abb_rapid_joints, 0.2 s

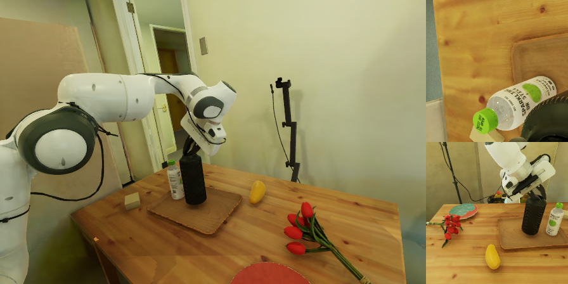R joints -22 20 14 -79 33 84 38, 620 40 237, -14 65 -75, -10 -76 -64, 14. Camera 79 -544 502, 75 60 -28, 59 -80 -13
MoveAbsJ [-22.2,19.6,13.6,-79.2,32.9,84.3,38.1], vmax, fine, tool0;
g_MoveTo 14.2;

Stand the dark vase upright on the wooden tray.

MoveAbsJ [-22.4,18.7,13.4,-80.7,33.6,85.5,37.7], vmax, fine, tool0;
g_MoveTo 0.0;
